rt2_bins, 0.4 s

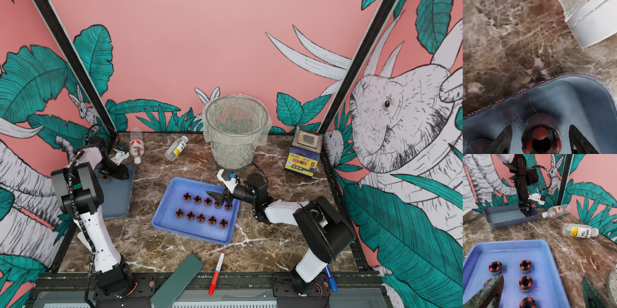R 321 10 166, 42 89 -17, 91 -42 6, 80. L 451 454 22, 23 -8 -97, -28 -96 1, 54. Camera -125 -23 900, 63 -4 -77, -1 -100 4

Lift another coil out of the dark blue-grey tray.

0 128 128 128 128 128 128 29 128 129 128 128 128 128 102
